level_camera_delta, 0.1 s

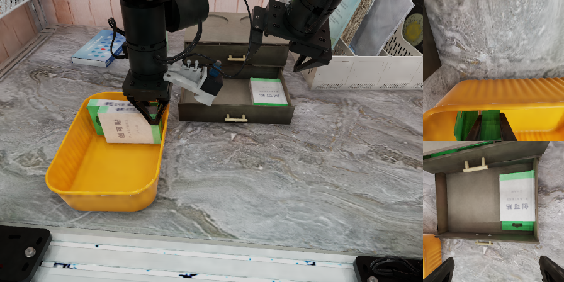R 119 252 483, -22 89 40, 97 24 -2, 88. L -90 328 408, -2 100 -1, -1 -1 -100, 17. Camera 397, 2 69 73, 100 -3 0

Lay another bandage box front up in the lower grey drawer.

R497470495502501500499 L491462490496500504496
